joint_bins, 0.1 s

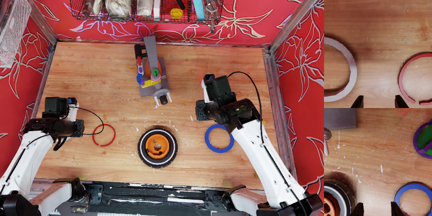R joints 24 82 78 -60 -1 15, 309 -170 200, 40 18 -90, 17 -98 -12, 33. L joints 5 71 46 -49 -1 4, 246 326 81, 27 3 -96, 3 -100 -2, 34. Camera 24 -38 890, 38 2 -93, 5 -100 -1

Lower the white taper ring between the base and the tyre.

128 128 128 128 128 128 88 133 129 128 129 128 130 91
